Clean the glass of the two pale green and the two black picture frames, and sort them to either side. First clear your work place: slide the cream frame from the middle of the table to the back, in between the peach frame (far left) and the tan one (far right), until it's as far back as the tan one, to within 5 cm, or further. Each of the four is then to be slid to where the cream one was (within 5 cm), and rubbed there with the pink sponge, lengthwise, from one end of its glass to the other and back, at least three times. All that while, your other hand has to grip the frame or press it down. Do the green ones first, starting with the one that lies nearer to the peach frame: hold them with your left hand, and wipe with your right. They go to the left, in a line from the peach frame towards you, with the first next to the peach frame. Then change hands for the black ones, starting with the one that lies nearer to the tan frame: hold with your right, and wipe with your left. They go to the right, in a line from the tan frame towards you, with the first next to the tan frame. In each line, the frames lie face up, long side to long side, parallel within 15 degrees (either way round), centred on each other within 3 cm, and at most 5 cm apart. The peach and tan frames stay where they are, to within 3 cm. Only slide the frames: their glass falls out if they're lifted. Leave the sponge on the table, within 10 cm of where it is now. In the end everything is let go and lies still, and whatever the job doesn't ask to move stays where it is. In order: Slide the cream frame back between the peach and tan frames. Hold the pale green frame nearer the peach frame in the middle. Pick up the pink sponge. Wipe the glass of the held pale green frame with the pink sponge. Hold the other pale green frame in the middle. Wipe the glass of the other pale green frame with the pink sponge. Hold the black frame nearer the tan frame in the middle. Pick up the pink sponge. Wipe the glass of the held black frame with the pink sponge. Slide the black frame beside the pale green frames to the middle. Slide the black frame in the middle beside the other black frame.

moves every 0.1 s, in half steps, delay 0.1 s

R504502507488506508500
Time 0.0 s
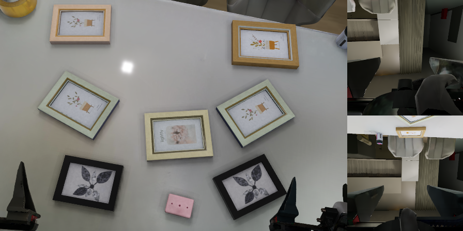C570 R566642276514521597401502514084 L435626279506508600400499506084

R510504515475510517500
R511500530470514521500
R505500541472512522500
R490514549472508520500
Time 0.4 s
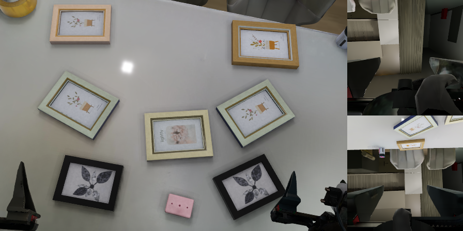C570 R566645279516540590402496519084 L435626279506508600400499506084

R480522555472506517500
R468530555474502513500
R464532550478500509500
R459536544481498506500
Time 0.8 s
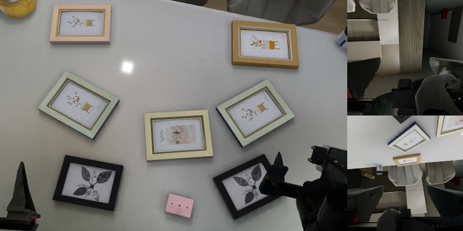C570 R561651288512558580403491521084 L435626279506508600400499506084

R456536541483498505500
R454536535486496505500
R453538531486496502500
R450542525487496501500
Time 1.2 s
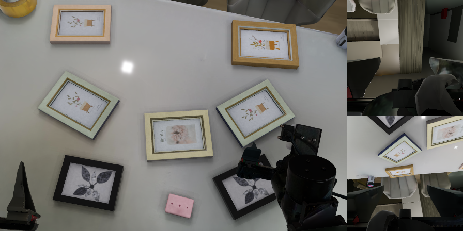C570 R551659294506568573402491517084 L435626279506508600400499506084

R449542524489496499500
R449542518489494499500
R448542517489494499500
R447544512490494498500
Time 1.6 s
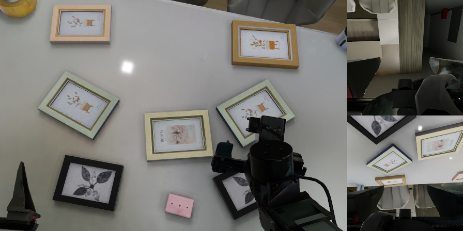C570 R541667297502575566401492512084 L435626279506508600400499506084

R446544508492494497500
R448546501492492497500
R448546501492492497500
R449546497490492495500
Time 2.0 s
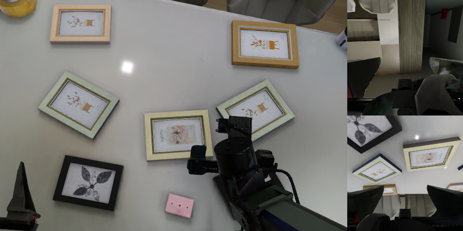C570 R529676297499579561400495505084 L435626279506508600400499506084

R448546493492492494500
R450548488492492494500
R450550486493492493500
R456552486495494494500
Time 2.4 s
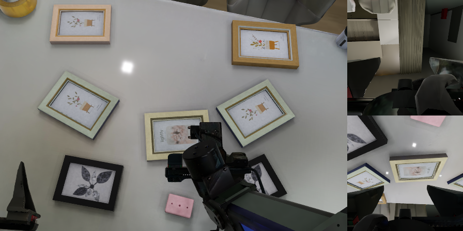C570 R519685295496583556400498497084 L435626279506508600400499506084

R460554488495494494500
R479536494
R489534499
R494538502500502497500
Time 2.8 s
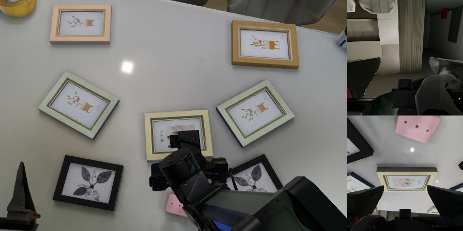C570 R511693293496585553400500492084 L435626279506508600400499506084

R494544500
R496532501
R500526503
R504524504500502497500
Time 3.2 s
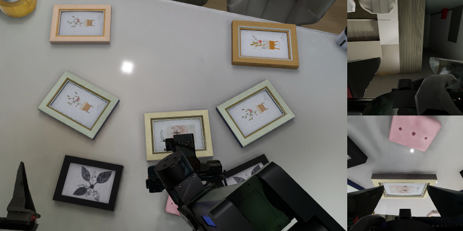C570 R509699293496585552400500491084 L435626279506508600400499506084

R505522503
R507522502
R507520502
R507522502
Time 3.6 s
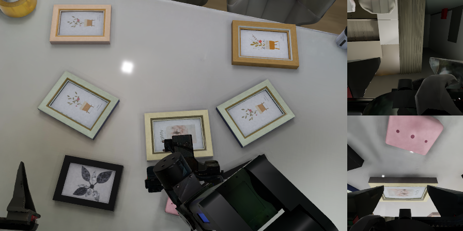C570 R509702293496585552400500491084 L435626279506508600400499506084

R508518503
R507514502
R508508501
R508506501
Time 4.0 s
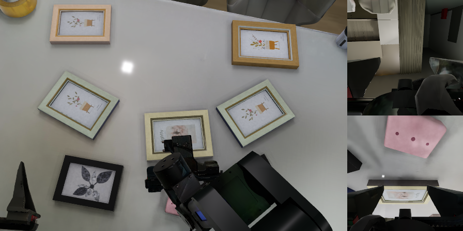C570 R509704294496585553400500491084 L435626279506508600400499506084

R508506501
R509506498
R507506499
R504504499
R503502500
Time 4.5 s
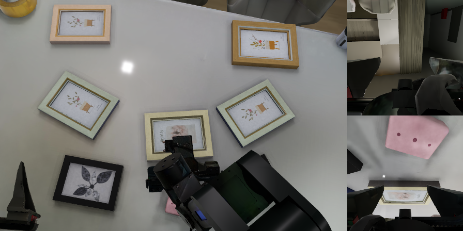C570 R510705294497585552400501491084 L435626279506508600400499506084

hold
hold
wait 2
R501512501 L517486517490512504460
R500524503 L536472532478522509460
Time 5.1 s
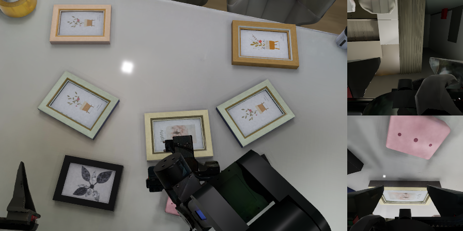C570 R510705294497585552400502492084 L435627279507510599400499507078

R499528508 L547460550480528510468
R496524514 L546468558480528510488
R496514525 L539486565480526507500
R494506529 L531492568481524506500
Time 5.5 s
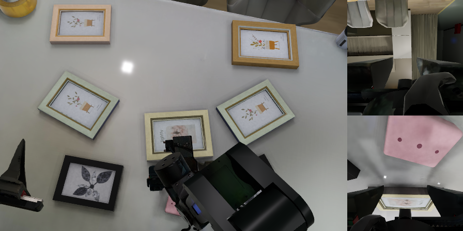C570 R510710295498585552400502492084 L442622288520527594402497522040

R493500541 L523504571486522505500
R494502548 L518510572487520503500
R493500562503500503500 L514518570489516502500
R493500568507500502500 L510522569487514501500
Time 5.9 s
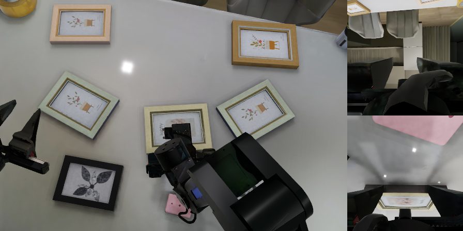C570 R509710304498585553400502493084 L446624301530539587406498534040

R493500570510500502500 L505530565489514499500
R493498573510500502500 L500534564489514499500
R493498576511500501500 L498540561492512499500
R491498575511500501500 L495542558493512498500
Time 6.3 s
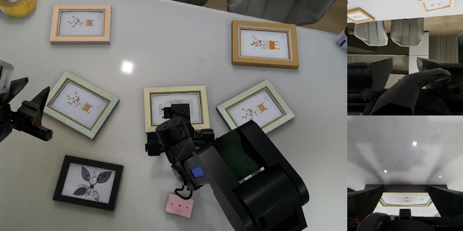C570 R508710318498581559400501495084 L445631314536547581408503540040

R493500573511500501500 L491548553492510497500
R494500575511500501500 L490550552492510497500
R495500576510500499500 L489554547492508497500
R494498575510500499500 L486556544493508495500
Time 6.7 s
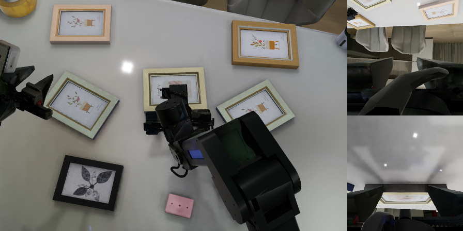C570 R507710333498577564400501495084 L443640324541551576410508543040

R496498573510500499500 L482558540493508495500
R496500573511502501500 L479560537493508495500
R496502573511502501500 L480562531493506495500
R496502573510502499500 L480564529495506494500
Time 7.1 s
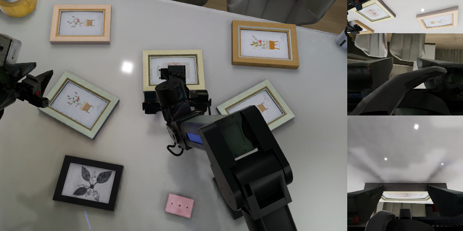C570 R506710347498572570400501497084 L439652331544554572411513545040

R494500572510500499500 L477566526495506494500
R496500571510500499500 L477568523495506494500
R497502556508500501500 L476570518495506494500
R497502542507500499500 L475570514495506494500
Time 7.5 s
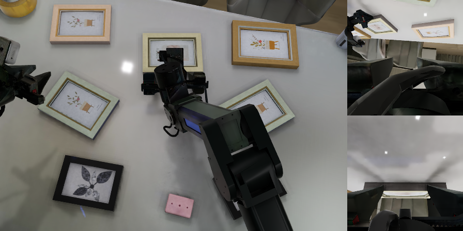C570 R505710361499567574400501498084 L433664336547556569413518545040

R497504521 L474570510496504493500
R498504507 L476572506496504493500
L476574503495504491500
L477574501495504491500
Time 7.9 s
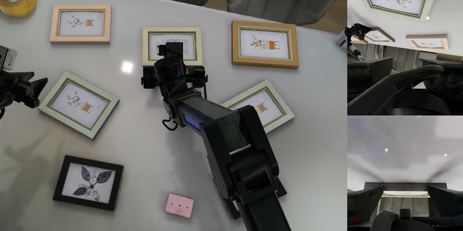C570 R505710365500565576400501498084 L427677338549556566413523544040

L482574500496504493500
L487574501498504494500
L496550498
L501544499
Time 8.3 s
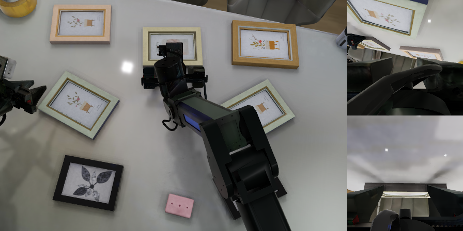C570 R505710365500565576400502498084 L423689339551557565414528544040

L506542500
L506548498
L504540496
L506532498
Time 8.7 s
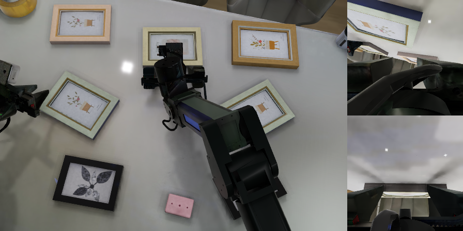C570 R505710365500565576400502498084 L423696340551556565415528544040

L507528496
L509528495
L510526496
L510526496
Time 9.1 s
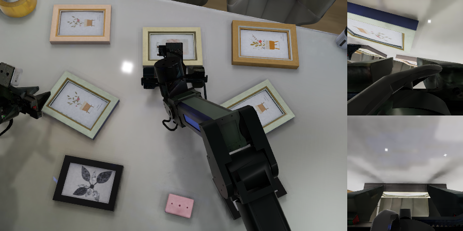C570 R505710365499565576400501498084 L423700341551556565415527544040

L509526495
L509524495
L507518493
L507512493
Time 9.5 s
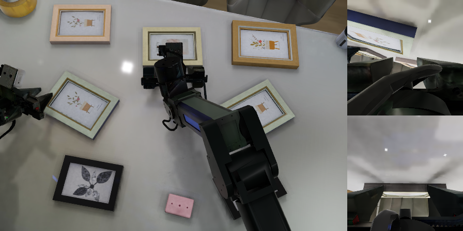C570 R505710365499565576400501498084 L423702341552556565415527545040

L507510493
L507510493
L507512493
L506508495
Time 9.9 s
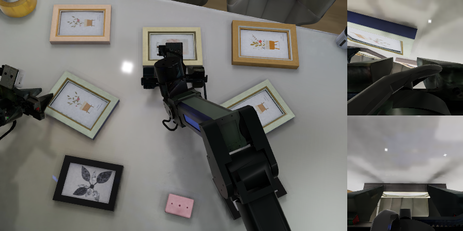C570 R505710365499565576400501498084 L423703341552556565415527545040

L504504496
hold
hold
hold
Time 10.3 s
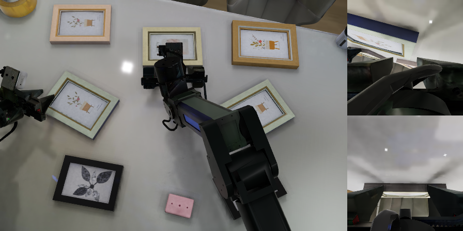C570 R505710365499565576400501498084 L424704340553556564415528545040

R500472497495494497500 L500514500499500499500
R499446493490486495500 L500524500
R500436473486478491500 L499530499
R502450451482472486500 L497528500
R502480426478470485482 L499516501500498500461
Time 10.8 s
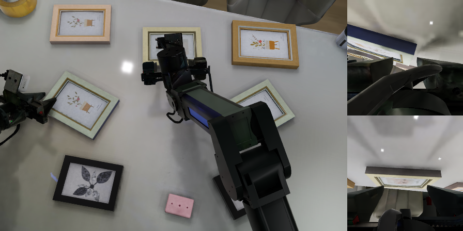C570 R504700363494568573401504488084 L424708340553556564416529545040

R499494418478470485482 L499506501500498500461
R499500418481472485489 L496504501499498501475
R496502418482474486500 L496504498499498501477
R496502418484474488500 L496506498499498501477
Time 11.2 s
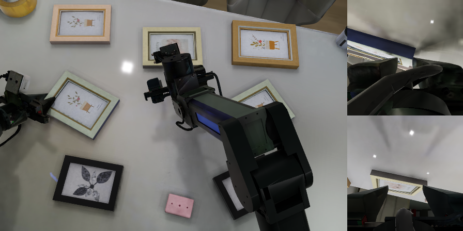C570 R505698349489577563405510470066 L424709341554555564416529546024

R496502418484474488500 L496506498499498501477
R499502418484474488500 L496504498
R498504416482474489500 L496504498
R499504415482474489500 L496504498
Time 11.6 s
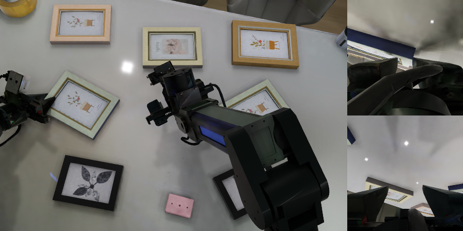C570 R505698335485583553412513455066 L424709341554555564416529546024

R499504415482474489500 L496504498
R499502415484474488500 L496504498
R499502415482474486500 L499504499
R499502415482474486500 L499504499
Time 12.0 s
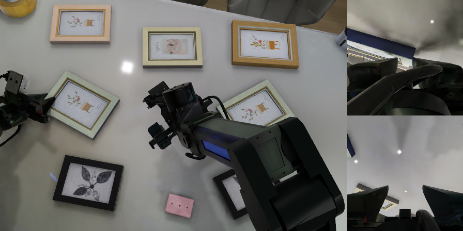C570 R505698321484589543421514440066 L424709341554555564416529546024

R501504414481474488500 L499504499
R502504412481474488500
R502504412482474489500 L499504499
R502502412482474489500
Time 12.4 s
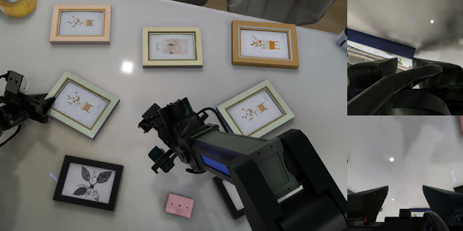C570 R505699306485594531433513427066 L424709341554555564416529546024

R502502412481474488500 L497504500
R502502412481474488500
R503502409481474488500
R504502408481474488500
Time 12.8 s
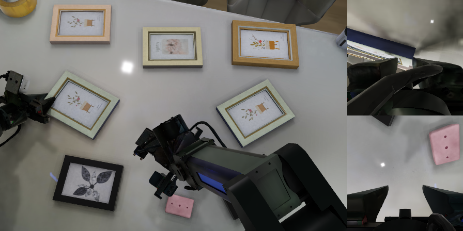C570 R505699292487597520446510417066 L424709341554555564416529546024

R505502415481474488500
R507502438485482492500
R507504448488484492500
R506506449488484492500
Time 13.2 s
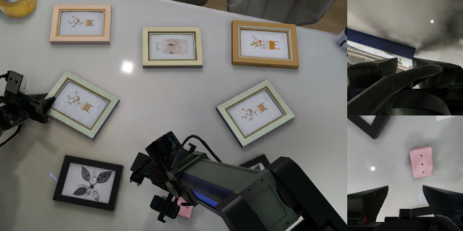C570 R505699281491599511458506409066 L424709341554555564416529546024

R506506449486484491500
R508504455488486492500
R508504464489490494500
R508508469489490494500
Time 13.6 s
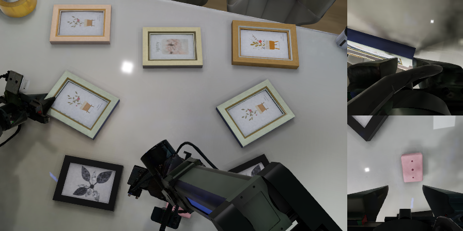C570 R505700275494600506467504406066 L424709341554555564416529546024

R507512472489490494500
R506512476489490494500
R503512479489488494500
R504512480489488494500
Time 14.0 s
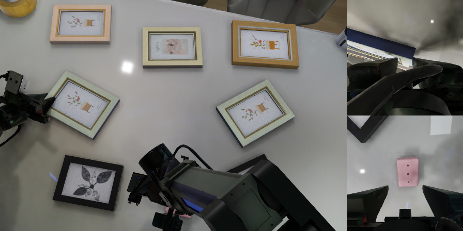C570 R505702272497600502472501404066 L424709341554555564416529546024

R506508479490490495500
R505502482492494497500
R504498486493498498500
R502498487
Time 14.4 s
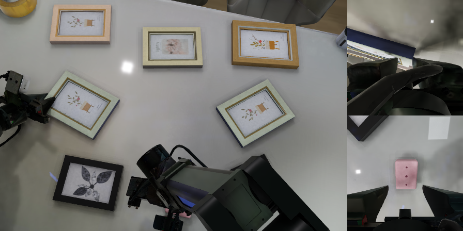C570 R505704271499600499477499403066 L424709341554555564416529546024

R504498486
R505498488
R503498489
R502498493
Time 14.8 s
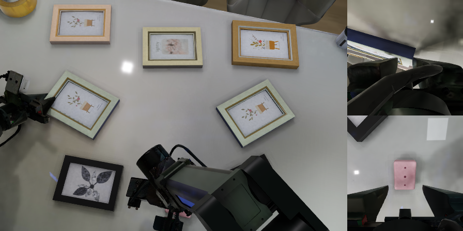C570 R505704270499600497477497403066 L424709341554555564416529546024

R502500496
hold
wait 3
R500510500
R500516500
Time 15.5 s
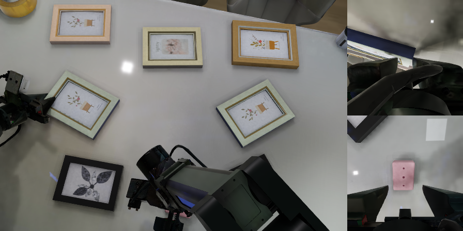C570 R506704270499600496477496403066 L424709341554555564416529546024

R500520500500498500500
R500514503
R500514503
R498514504
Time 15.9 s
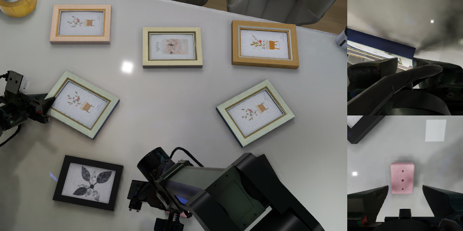C570 R506707269500600496477496403066 L424709341554555564416529546024

R500518503
R498516504
R497510505503498500460
R497504505503498500460
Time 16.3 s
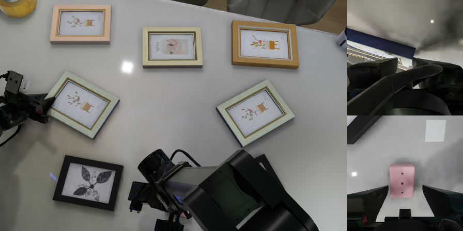C570 R506709269500600495477496403059 L424709341554555564416529546024

R497502505503498500471
R498502504503498500488
R500502506501498501488
R500502503501498501488
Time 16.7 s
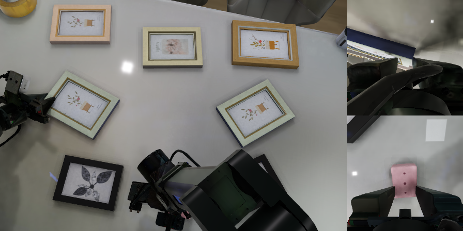C570 R506710269500600496477496403036 L424709341554555564416529546024

R501500501
hold
hold
hold
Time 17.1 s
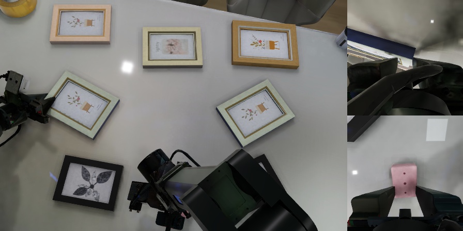C570 R506710269499600497478497402036 L424709341554555564416529546024

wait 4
R500478503500508500490 L507494499500498500490
R500454506500516500490 L516484500503498497490
R500448516499526499490 L533482495503496497490
R504458523497532500490 L551480492504496496490
R504470534497536500490 L570482486506496495490
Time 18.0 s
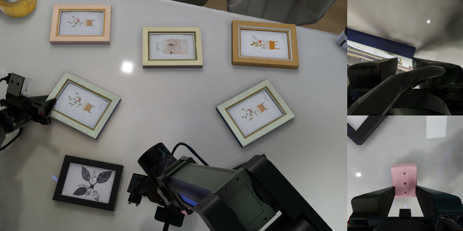C570 R506702272499600497469497405036 L426709339550556566414528541024

R502474541499536501490 L578482482505494493490
R500482545499538501490 L581484479505492493490
R501488547499538501490 L581486479505492493490
R503494548497538500490 L581486479505492493490
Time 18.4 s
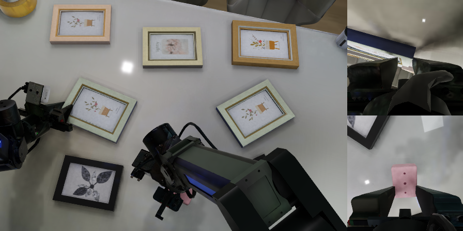C570 R506698280497600498449497414036 L438709334545555570411528535024

R503498548496538501490 L581488476503490492490
R501500550497538503490 L582488475503490492490
R501500550499538501490 L582490475502492493490
R501500552499538501490 L582490475501492492490
